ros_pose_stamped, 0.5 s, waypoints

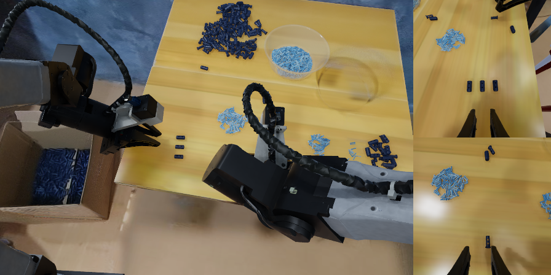R 242 -32 46, 64 -3 -77, -4 -100 1, 26. L 284 176 45, 2 -76 -65, -100 1 -4, 19. Camera 37 58 557, 44 3 -90, 4 -100 -1
right_pose: {position: {x: 0.2415, y: -0.0325, z: 0.0465}, orientation: {x: 0.941, y: -0.018, z: 0.338, w: 0.011}}
right_gripper: {position: 0.0263}
left_pose: {position: {x: 0.2840, y: 0.1758, z: 0.0450}, orientation: {x: 0.634, y: -0.650, z: 0.307, w: 0.286}}
left_gripper: {position: 0.0186}

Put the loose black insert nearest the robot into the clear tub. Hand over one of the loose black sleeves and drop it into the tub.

right_pose: {position: {x: 0.2414, y: -0.0329, z: 0.0462}, orientation: {x: 0.941, y: -0.018, z: 0.338, w: 0.012}}
right_gripper: {position: 0.0251}
left_pose: {position: {x: 0.2757, y: 0.1705, z: 0.0467}, orientation: {x: 0.636, y: -0.637, z: 0.304, w: 0.311}}
left_gripper: {position: 0.0181}
